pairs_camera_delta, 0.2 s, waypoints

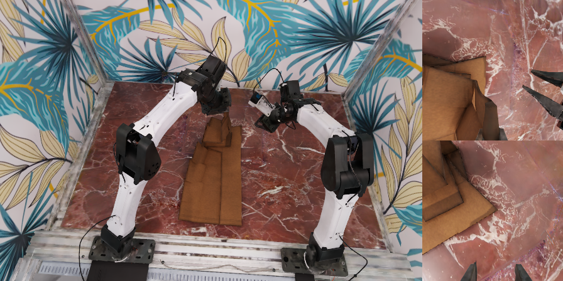R 191 -74 977, -45 11 89, 59 -71 39, 34. L 51 -112 894, 45 22 87, 89 -21 -41, 11. Camera 884, 2 -54 -84

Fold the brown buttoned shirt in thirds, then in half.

R: position x=+18 y=-9 z=-31 rotation rx=+8.0 ry=-4.6 rz=-17.5 grip=+1 | L: position x=+39 y=+18 z=+39 rotation rx=+1.6 ry=+5.8 rz=-6.5 grip=-11
